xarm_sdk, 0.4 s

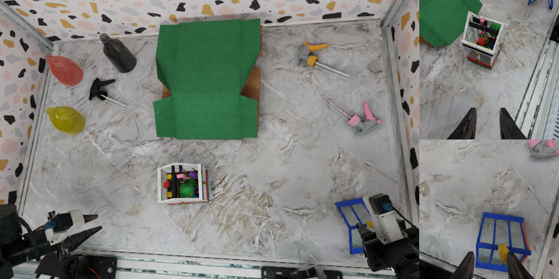R 148 -437 133, 51 19 -84, 35 -94 0, 39. L 128 184 180, 37 -69 -62, -87 -49 2, 26. Camera 146 -210 844, 27 18 -95, 4 -98 -17
right.set_servo_cartesian([147.9, -436.9, 132.9, -179.8, -33.0, 20.4])
right.set_gripper_position(357)
left.set_servo_cartesian([127.8, 184.3, 179.8, 177.8, -51.3, -58.8])
left.set_gripper_position(242)

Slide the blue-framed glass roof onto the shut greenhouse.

right.set_servo_cartesian([134.6, -459.1, 122.0, -180.2, -29.9, 13.4])
right.set_gripper_position(363)
left.set_servo_cartesian([130.6, 187.1, 187.6, 180.6, -52.4, -59.4])
left.set_gripper_position(247)
